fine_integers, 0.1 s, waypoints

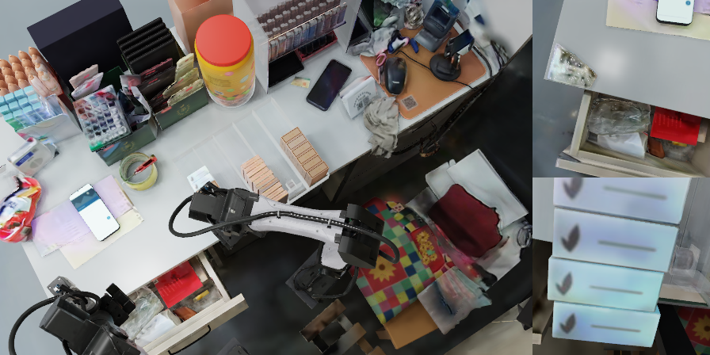R 221 -94 131, 8 -4 -100, -4 -100 4, 70. L 276 245 298, 47 -2 -88, -1 -100 1, 92. Camera 3 46 1442, 19 -20 -96, -72 -70 1
22139,-9352,13070,30961,-561,1282,7042,27599,24540,29772,30334,-170,7547,9180

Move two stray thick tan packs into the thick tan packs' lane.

30716,-10042,15149,31239,-2326,454,7289,27609,24539,29795,30328,-171,7565,9180
